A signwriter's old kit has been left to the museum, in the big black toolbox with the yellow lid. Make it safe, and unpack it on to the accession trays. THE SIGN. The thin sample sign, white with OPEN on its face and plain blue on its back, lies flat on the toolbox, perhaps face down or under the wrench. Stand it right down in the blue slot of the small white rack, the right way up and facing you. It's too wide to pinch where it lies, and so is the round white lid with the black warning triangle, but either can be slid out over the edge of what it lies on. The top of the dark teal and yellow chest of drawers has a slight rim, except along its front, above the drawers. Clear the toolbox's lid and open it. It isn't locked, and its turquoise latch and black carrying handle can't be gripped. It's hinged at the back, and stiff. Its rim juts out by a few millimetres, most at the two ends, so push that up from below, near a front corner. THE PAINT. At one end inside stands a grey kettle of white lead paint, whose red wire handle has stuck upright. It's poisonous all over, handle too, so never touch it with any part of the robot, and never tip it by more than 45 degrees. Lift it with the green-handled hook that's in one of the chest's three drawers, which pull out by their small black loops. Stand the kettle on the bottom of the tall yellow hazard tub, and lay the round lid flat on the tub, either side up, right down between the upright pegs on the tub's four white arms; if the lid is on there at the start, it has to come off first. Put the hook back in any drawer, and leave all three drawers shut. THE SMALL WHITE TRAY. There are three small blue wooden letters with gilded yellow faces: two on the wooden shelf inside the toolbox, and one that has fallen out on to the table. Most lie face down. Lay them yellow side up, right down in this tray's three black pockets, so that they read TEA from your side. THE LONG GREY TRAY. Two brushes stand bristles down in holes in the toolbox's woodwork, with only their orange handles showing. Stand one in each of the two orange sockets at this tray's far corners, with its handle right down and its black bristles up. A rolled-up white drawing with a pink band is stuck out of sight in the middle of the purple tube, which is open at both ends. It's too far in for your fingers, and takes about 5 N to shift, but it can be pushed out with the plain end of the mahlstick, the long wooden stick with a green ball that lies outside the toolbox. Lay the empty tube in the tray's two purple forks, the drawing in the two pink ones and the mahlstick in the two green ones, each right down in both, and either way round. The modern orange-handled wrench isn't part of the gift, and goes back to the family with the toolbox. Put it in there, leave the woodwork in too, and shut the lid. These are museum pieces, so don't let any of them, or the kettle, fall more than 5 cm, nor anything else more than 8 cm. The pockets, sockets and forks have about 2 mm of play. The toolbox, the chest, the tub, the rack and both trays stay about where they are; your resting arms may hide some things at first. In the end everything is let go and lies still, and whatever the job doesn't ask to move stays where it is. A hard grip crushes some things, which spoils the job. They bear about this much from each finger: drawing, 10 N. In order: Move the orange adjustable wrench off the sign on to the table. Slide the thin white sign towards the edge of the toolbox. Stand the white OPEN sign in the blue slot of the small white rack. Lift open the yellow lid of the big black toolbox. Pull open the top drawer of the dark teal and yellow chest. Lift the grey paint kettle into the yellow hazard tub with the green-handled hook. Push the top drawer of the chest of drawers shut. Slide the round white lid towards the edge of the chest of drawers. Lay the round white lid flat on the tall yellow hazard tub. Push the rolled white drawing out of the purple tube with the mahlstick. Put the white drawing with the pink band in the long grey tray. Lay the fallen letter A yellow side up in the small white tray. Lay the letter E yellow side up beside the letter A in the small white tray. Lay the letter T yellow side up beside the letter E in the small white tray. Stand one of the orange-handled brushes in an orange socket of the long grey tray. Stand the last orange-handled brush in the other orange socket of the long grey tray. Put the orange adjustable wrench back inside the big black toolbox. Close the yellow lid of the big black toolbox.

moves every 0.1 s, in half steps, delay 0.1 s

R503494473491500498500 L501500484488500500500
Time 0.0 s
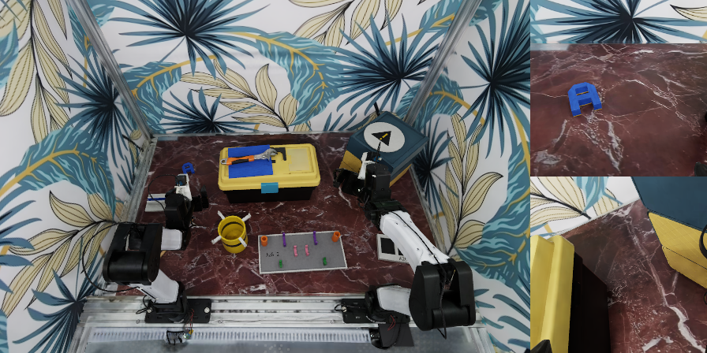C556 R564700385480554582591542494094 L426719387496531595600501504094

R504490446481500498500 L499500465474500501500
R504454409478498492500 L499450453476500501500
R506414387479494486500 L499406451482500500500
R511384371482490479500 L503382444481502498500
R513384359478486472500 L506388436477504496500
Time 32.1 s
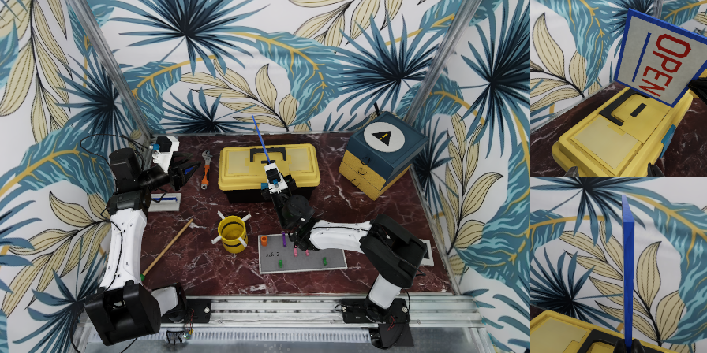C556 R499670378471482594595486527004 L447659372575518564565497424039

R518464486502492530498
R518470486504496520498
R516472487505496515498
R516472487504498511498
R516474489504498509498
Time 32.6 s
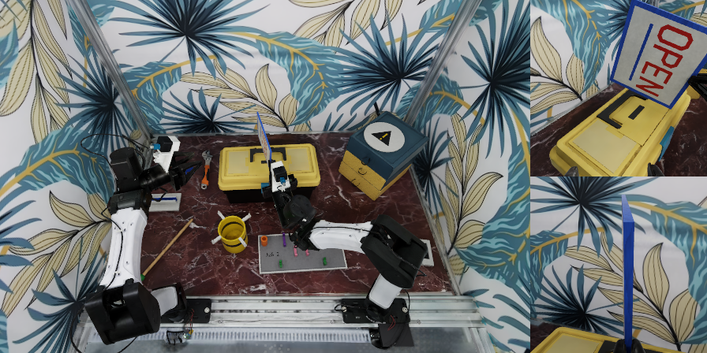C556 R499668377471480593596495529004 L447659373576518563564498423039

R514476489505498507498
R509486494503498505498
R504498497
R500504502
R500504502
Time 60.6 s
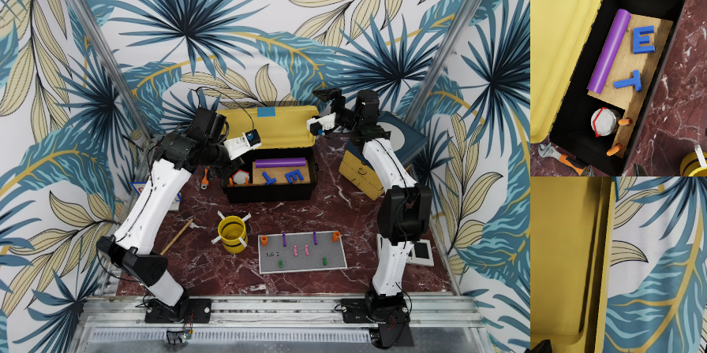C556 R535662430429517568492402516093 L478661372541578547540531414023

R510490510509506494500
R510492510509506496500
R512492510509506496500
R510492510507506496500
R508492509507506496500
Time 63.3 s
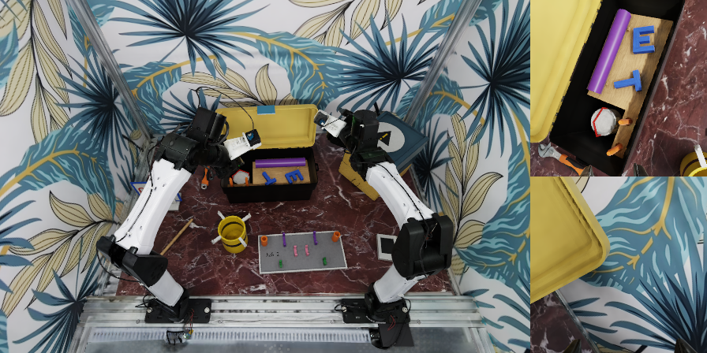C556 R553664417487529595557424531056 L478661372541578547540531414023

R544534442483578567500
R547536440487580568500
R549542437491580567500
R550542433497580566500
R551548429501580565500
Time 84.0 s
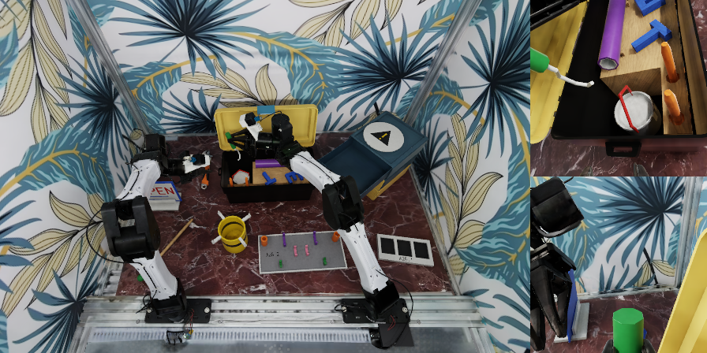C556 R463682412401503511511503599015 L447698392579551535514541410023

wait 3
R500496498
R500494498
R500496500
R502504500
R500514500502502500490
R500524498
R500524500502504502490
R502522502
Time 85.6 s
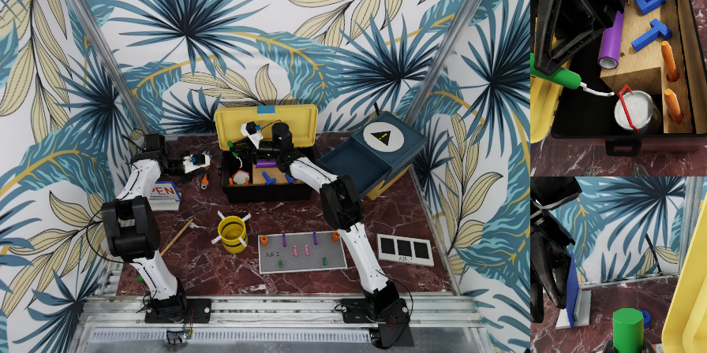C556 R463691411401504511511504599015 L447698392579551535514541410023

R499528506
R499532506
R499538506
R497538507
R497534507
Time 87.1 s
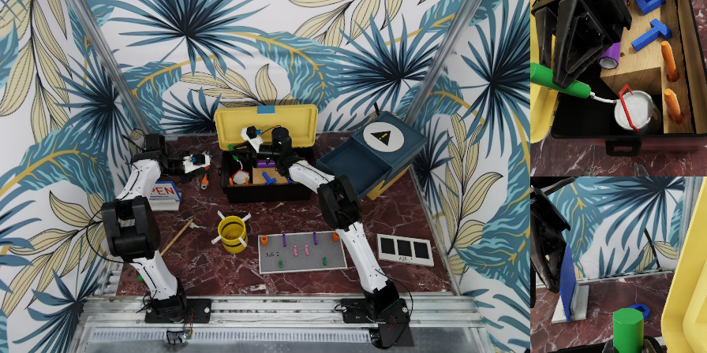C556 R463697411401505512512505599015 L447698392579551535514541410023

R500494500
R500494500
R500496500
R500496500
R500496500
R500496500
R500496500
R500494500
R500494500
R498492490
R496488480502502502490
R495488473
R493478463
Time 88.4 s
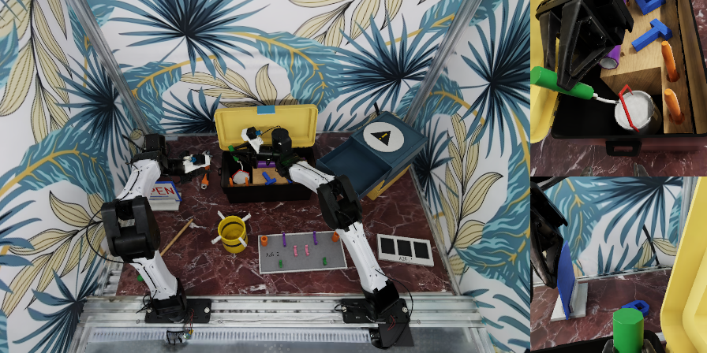C556 R464701410401507513513507599015 L447698392579551535514541410023

R489462457507500505490
R489450457509498506490
R494444469510498508490
R498444480510500508490
R500450488509500506490
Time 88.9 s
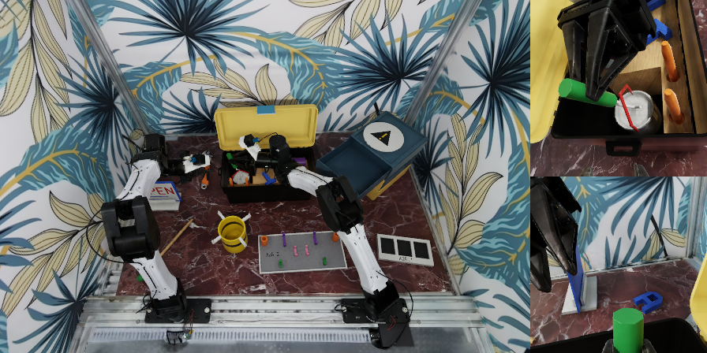C556 R462701405401508512513508599015 L447698392579551535514541410023

R502456489507500507490
R500450490507500505490
R500442490505500505490
R500434492505498503490
R498436492
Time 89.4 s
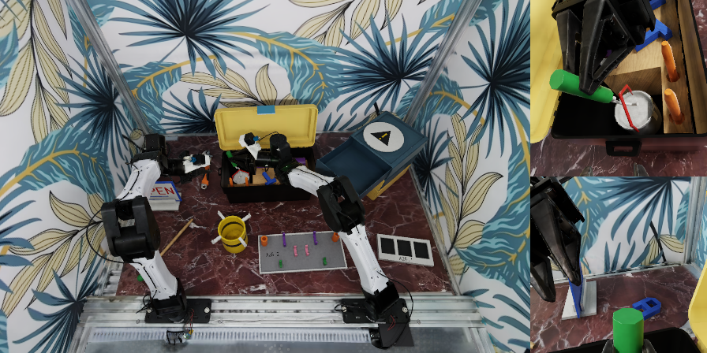C556 R462698405401507513513507599015 L447698392579551535514541410023

R499440494
R499436494
R499432494
R499428494
R499424494507498505490
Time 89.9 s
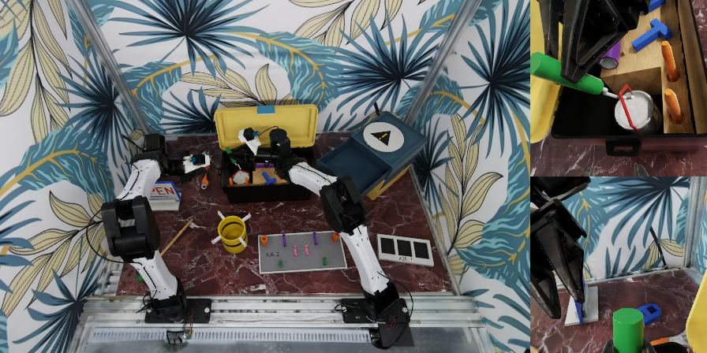C556 R462692405401507513513508599015 L447698392579551535514541410023

R499422494507498505490
R500430492509500506490
R500428492512500508490
R500430492512498508490
R500430492512498508490
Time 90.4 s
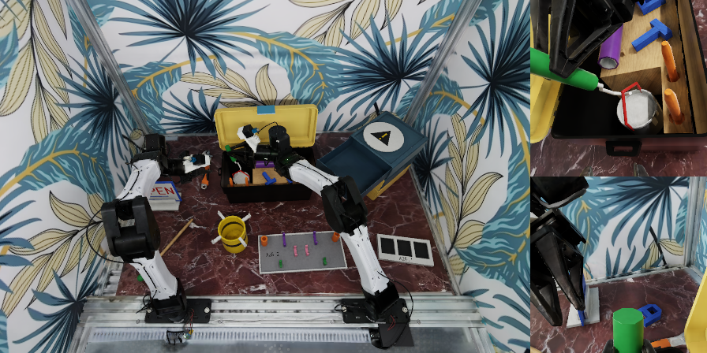C556 R462692406401509513514510599015 L447698392579551535514541410023

R500428490514498509490
R500428492514498509490
R500432492514498509490
R499444494512498508490
R497470495507498505490
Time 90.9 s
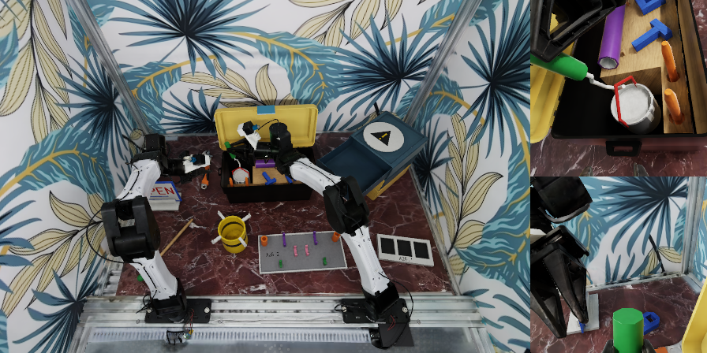C556 R462684405401506513514506599015 L447698392579551535514541410023

R497494496
R498512498
R498516500
R498516500
R500516500
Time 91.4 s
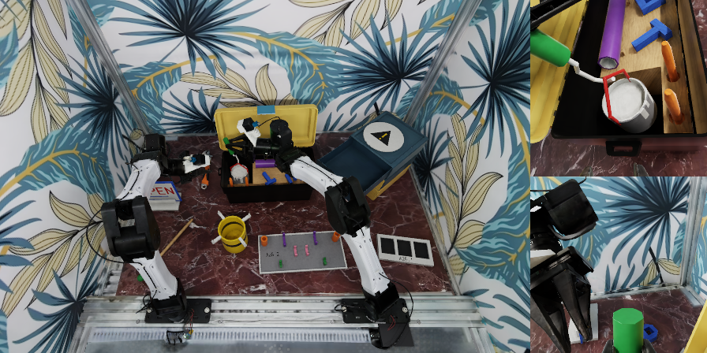C556 R462681405401504513513504599015 L447698392579551535514541410023

R500516500
R500516502
R498516502
R500516502
R500516502
R500502502495502497490 L497496462492500502500
R500486502493502495490 L493492426484500503500
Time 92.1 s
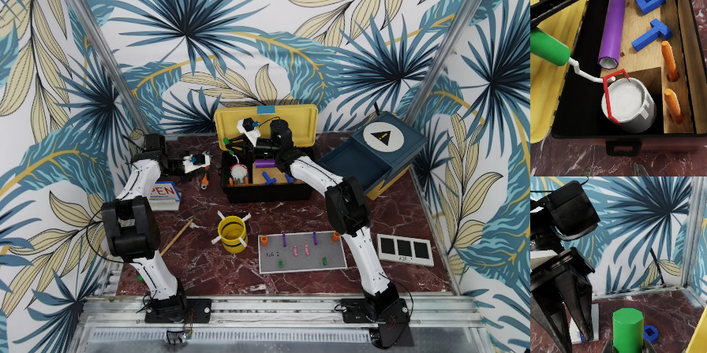C556 R462681404401504513513503599015 L447698392579551535514541410024

R500462502493500495490 L484478377481498506500
R500436502 L476458340481498508500
R502416502498500502490 L473448320487494509500
R504418499499500506490 L471452314491494508500
R507424496497500507490 L487468309489488506500
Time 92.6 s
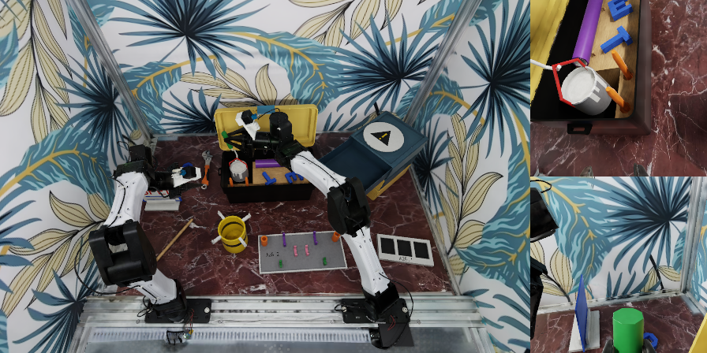C556 R462672405401504512513504599015 L442691371575555536516538409023

R511420496498500509490 L501476310487484505500
R515414495498502513490 L527480317483480507500
R519408494501502514490 L543478326480476510500
R522402496501502516490 L548478360484482509500
R525384493506502519490 L543480388485484509500
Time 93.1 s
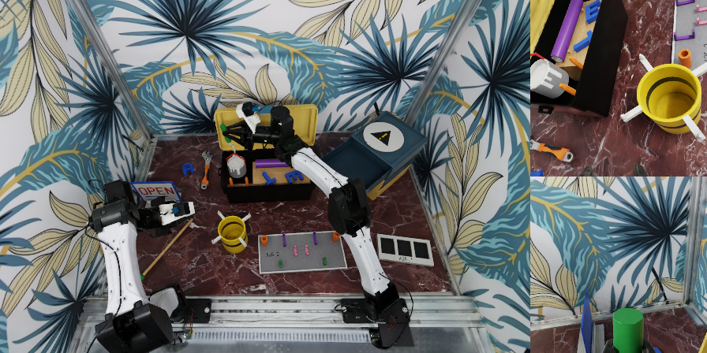C556 R462665405401500512512508599015 L443681339565560547523543413023

R527368491513502522490 L527498431484490503500
R528368488517504523490 L511506465484492499500
R526388466516504517490 L501510485485492499500
R522410447514506511490 L500508490489494498500
R518430427511506506490 L500506490492496500500
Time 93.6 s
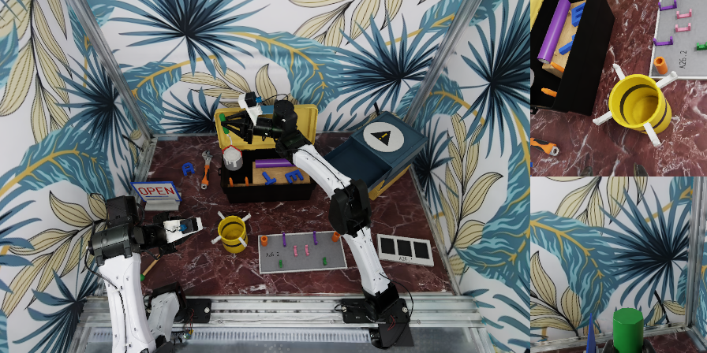C556 R464652402401491511511506599015 L447678328561563547525541412024

R511444422511506504490 L500504490494496499500
R503456420509508502490 L502504491
R497468423508508500490 L501502494
R500474429506510499490 L501500496
R503472432508512498490
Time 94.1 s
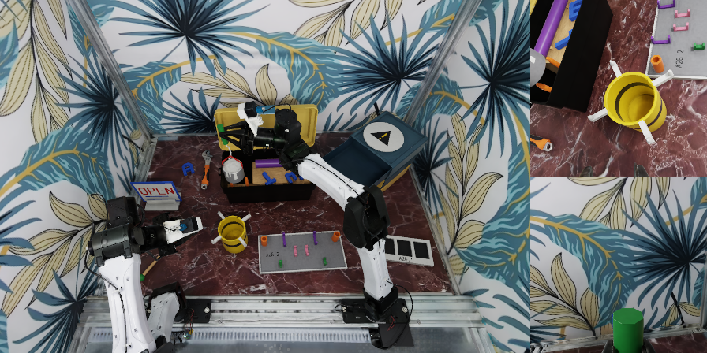C556 R463649387401492510509506599015 L447679327561564547527538412024

R505472434508514500490
R505472434508514500490
R505478434506514501490
R503482434506514501490
R503488434506514499490
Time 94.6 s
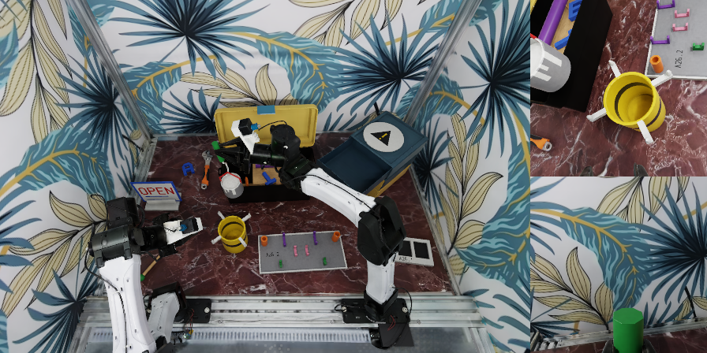C556 R461649370401496512511506599015 L447679327561564547527538412024

R504488436508514498490
R506488438508512498490
R506490440506512499490
R507492444506512499490
R506496450504512499490
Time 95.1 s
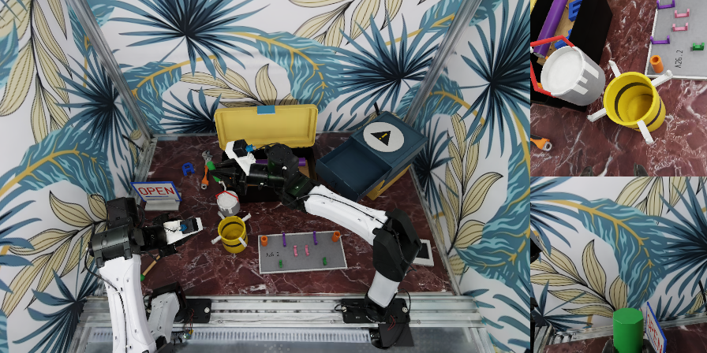C556 R460651356401498512512504599015 L447679327561564547527538412024

R505496454504510501490
R506496456507510503490
R509500472507510503490
R509502484507508505490
R512508500507508505490
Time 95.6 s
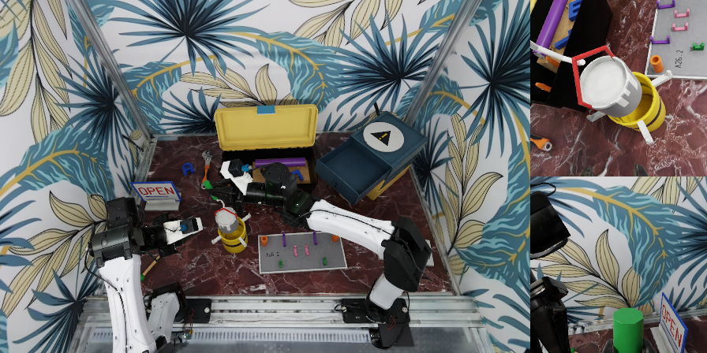C556 R459655345401502513513505599015 L447679327561564547527538412024

R511514506507508505490
R511502506507508505490
R509488506507508507490
R507478507507506507490
R507478505507506507490
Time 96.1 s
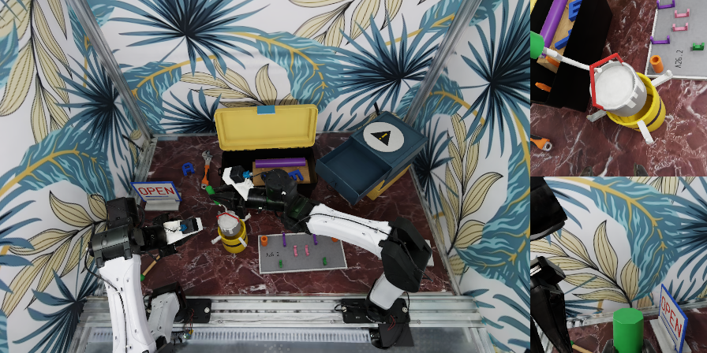C556 R459660344401502514514505599015 L447679327561564547527538412024

R507480505505506505490
R507482505505506505490
R507484503505504503490
R506486501505504503490
R506488499
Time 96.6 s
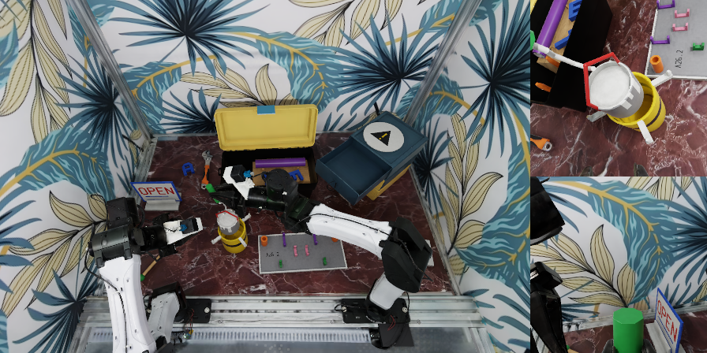C556 R460658345401500516516503599015 L447679327561564547527538412024

R504494499
hold
R498504498
R498506498
R498504498
R498504500
R498504500
R498504500
R498504500
R498504500
hold
R500506502
R502508502500498500490
R503514504
R503520504
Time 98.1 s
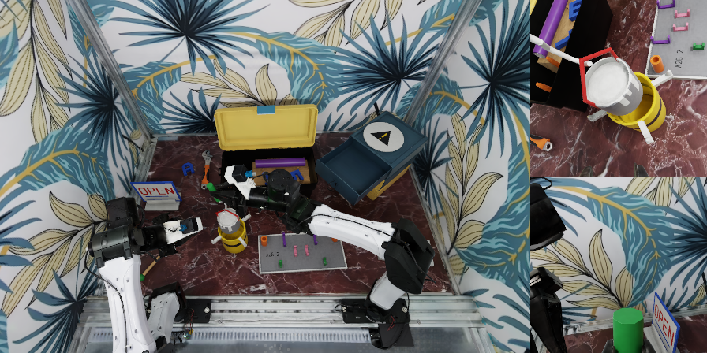C556 R460658345401499517517502599015 L447679327561564547527538412024

R503514505
R503508504
R501510504
R501516504501500504490
R501526504
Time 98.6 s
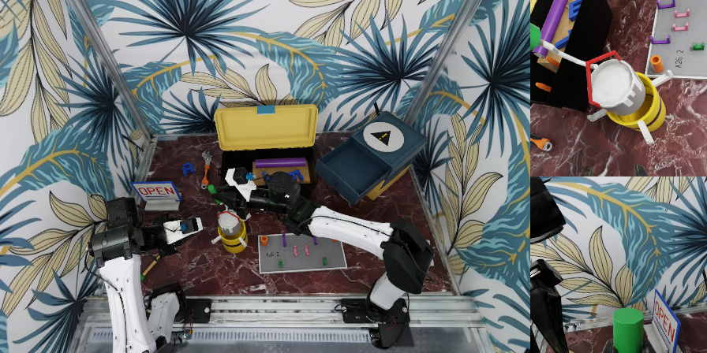C556 R461660345401499517517502599015 L447679327561564547527538412024

R499532504
R499532506
R497530507503500504490
R496544509
R496558509
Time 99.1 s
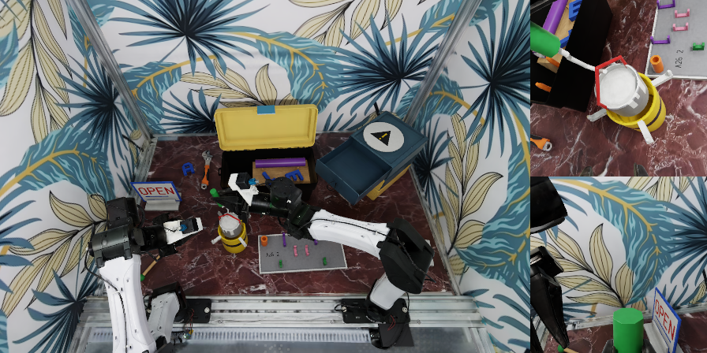C556 R461664344401497517517501599015 L447679327561564547527538412024

R496572509
R495574507
R495572507
R497568507500498502490
R499564506
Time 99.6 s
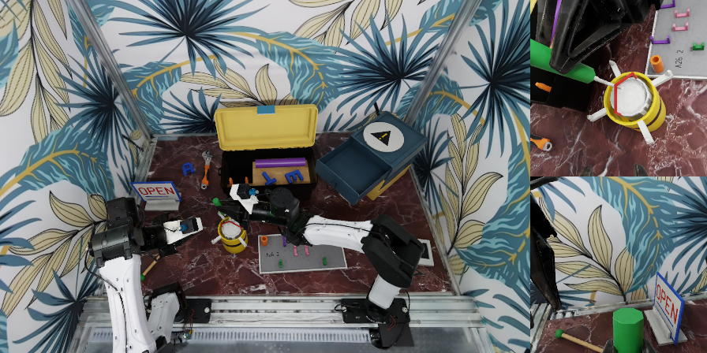C556 R461678344401499517517501599015 L447679327561564547527538412024

R499564506
R499558506
R499552506500498502490
R499544506
R501538506
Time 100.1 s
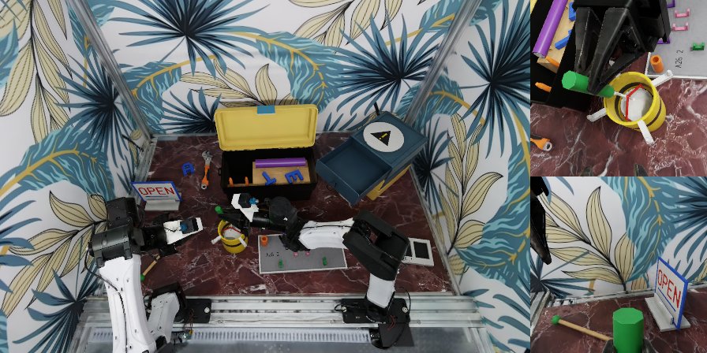C556 R460688344401499517517501599015 L447679327561564547527538412024

R501538506
R503540505
R503538505
R503544505495500495490
R501550506495500493490
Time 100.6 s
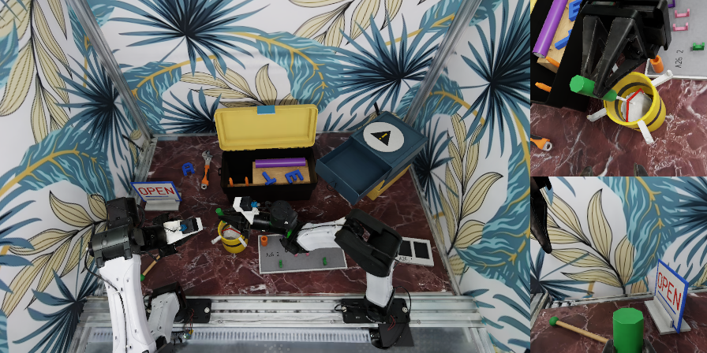C556 R460690344401494516516499599015 L447679327561564547527538412024

R501556506492500491490
R501562506492500489490
R501560506491498487490
R501558506491498487490
R501556506489498488490
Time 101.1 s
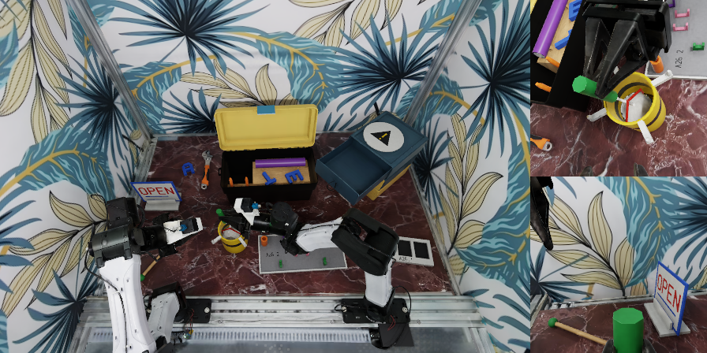C556 R460690344402493516516499599015 L447679327561564547527538412024

R502558508489500488490
R502558508489500486490
R502558508489500486490
R501550506491500487490
R501538504492498489490
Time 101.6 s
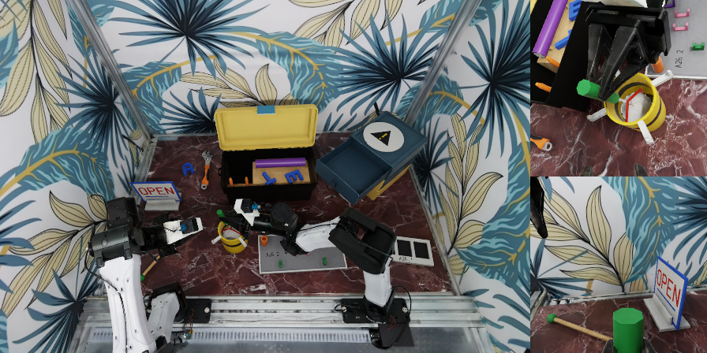C556 R461694344402495517517500599015 L447679327561564547527538412024

R500522500495498493490
R500510498
hold
hold
hold
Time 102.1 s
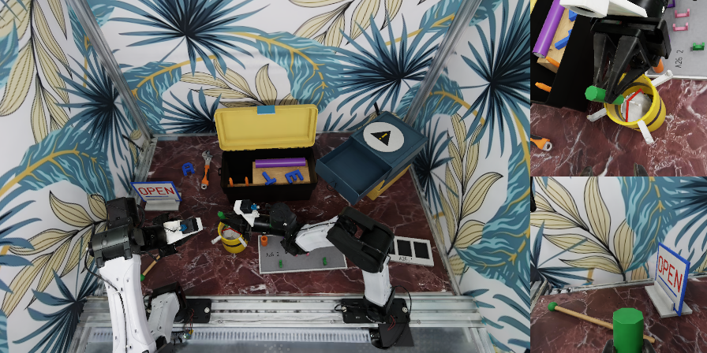C556 R461698345401500516516502599015 L447679327561564547527538412024

hold
R503498505
R505498513
R506498519
R507498525
R505496527
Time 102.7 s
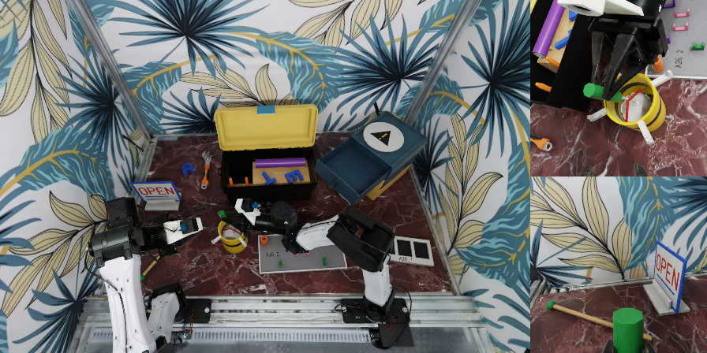C556 R462698347401500516516502599015 L447679327561564547527538412024

R503492528
R500486520
R494482513
R493480505503498505490
R493482505503500505490
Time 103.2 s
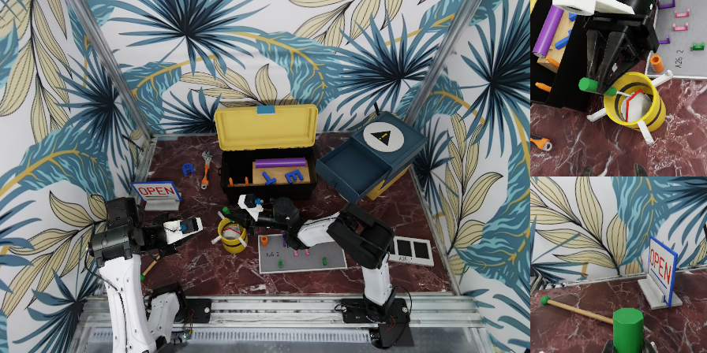C556 R464700350401501516516503599015 L447679327561564547527538412024

R493474505503500504490
R493466505502500502490
R493458505
R496448503
R498434502
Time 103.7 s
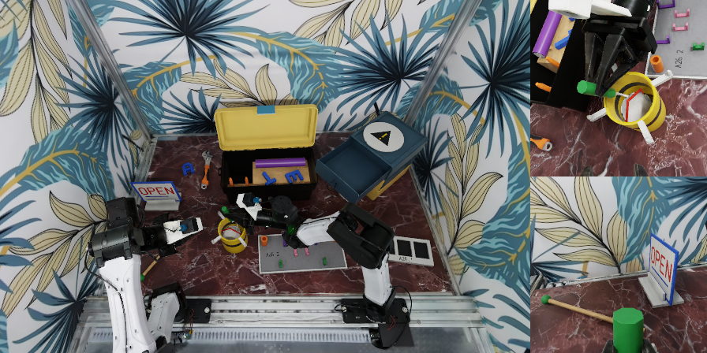C556 R463700350401504516516505599015 L447679327561564547527538412024

R500422500505500507490
R500416500505500507490
R500418500505500505490
R500414500
R500410500
